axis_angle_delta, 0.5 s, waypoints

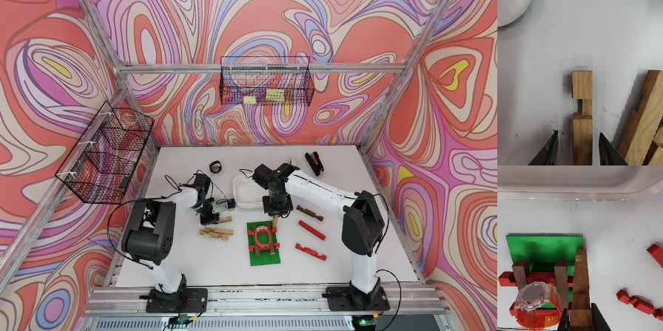R 269 -44 118, -1 -1 -100, 8 -100 1, 16. L 298 196 27, 7 -33 -94, -98 -18 0, 33. Camera -121 64 885, 64 0 -77, -1 -100 0

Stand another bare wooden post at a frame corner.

right position: -1.3 1.1 0.0; rotation: 0.97 0.07 -0.21 1.0; gripper: 0.0
left position: -0.1 -0.6 -1.1; rotation: -0.17 -0.59 0.79 0.4; gripper: 3.4
